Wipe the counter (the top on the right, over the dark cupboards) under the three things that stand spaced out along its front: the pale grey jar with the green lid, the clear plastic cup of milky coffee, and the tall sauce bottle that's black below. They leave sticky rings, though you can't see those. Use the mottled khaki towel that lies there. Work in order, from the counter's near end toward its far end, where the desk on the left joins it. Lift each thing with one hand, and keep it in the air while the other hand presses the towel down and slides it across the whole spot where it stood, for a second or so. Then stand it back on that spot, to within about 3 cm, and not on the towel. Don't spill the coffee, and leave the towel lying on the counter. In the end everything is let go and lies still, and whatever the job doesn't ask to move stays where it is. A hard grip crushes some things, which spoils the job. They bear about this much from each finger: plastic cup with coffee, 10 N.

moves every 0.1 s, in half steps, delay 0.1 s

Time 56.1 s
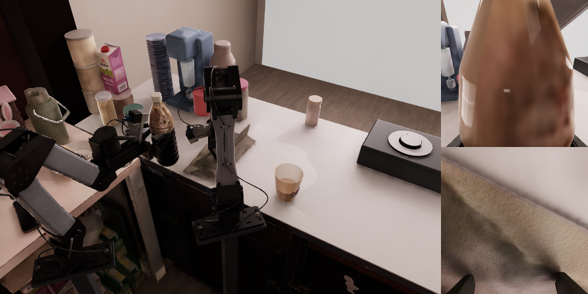C539 R488708493496600499497501600070 L452657461567500574574501433071

R416528514492508492500 L497528497493500504490
R433530545492512490500 L498520500
R477534560493512488500 L500514502
R512540561493512486500 L500510502
R557542527489508487500 L500508502
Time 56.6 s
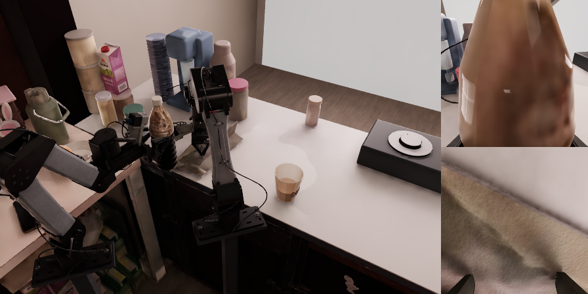C539 R476708500503600497499503600070 L452660460567503574574500433071

R589544498486506488500 L501506502
R603544458484504492500 L501504502
R605544425481498493500
R574542395480494497500
R540540380479490501500
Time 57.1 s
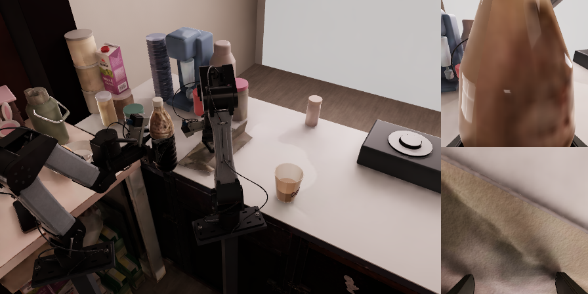C539 R487708501500600499504501600070 L452662461567504574574500433071

R485534397482490506500
R443530416482492508500
R418528457485496511500
R398526487486498515500
R399526510486502521500
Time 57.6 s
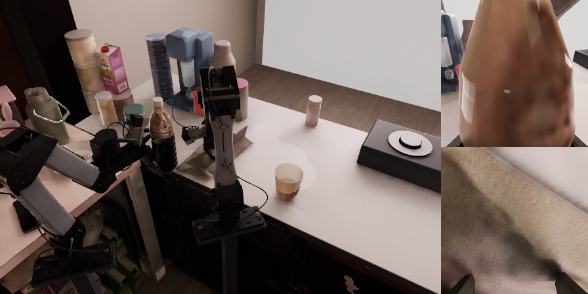C539 R485708493501600501500499600070 L452662461567504574574500433071

R401526527488504524500
R425526510487502519500
R446526495488502516500
R463526483487500511500
R468526482487500511500
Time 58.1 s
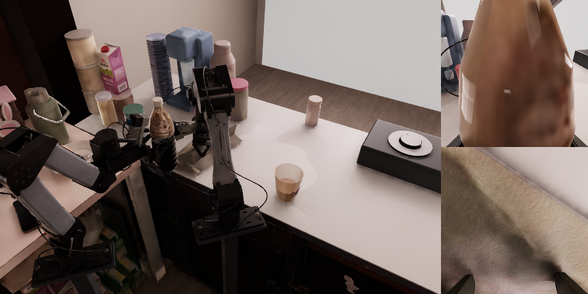C539 R476708498495600500501500600070 L452662461567504574574500433071

R468524482487500509500
R468524482487498509500
R468524482487498509500
R468524482487498509500
R469524482487498509500
R477528494487498509500
R486530505487496509500
R465530526490494516500
R444530542490490522500
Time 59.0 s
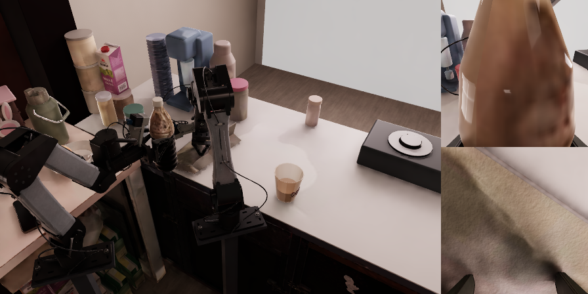C539 R474708500493600499501501600070 L452662461567504574574500433071

R430532548489488526500
R424534547489488528500
R422538540487488528500
R419540533487486528500
R418544525485486525500
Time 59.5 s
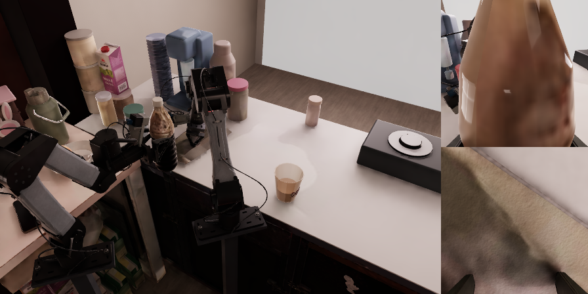C539 R465708514479598500497500600070 L452662461567504574574500433071

R415546518484484523500
R419550511483488518500
R427554504483490516500
R439554497483494510500
R451552492484494504500
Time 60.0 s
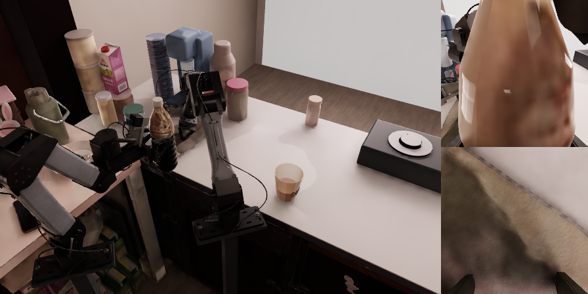C539 R454708524467594498492499600070 L452662461567504574574500433071

R463552483485496500500
R473552477484498498500
R478552474484498498500
R478552474484498498500
R480552474486498499500
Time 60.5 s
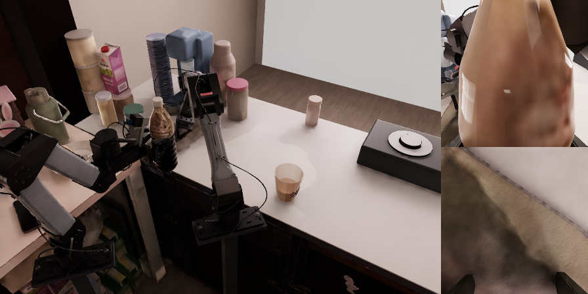C539 R451708525465594497492499600070 L452662461567504574574500433071

R480552474486498499500
R480552472484498498500
R480552472484498498500
R489522485489498501500 L504502507
R498494500494498507500 L509504515
R498474501496498507500 L518510527
R492454498496498507500 L523518533
R495434503498500508500 L534522546
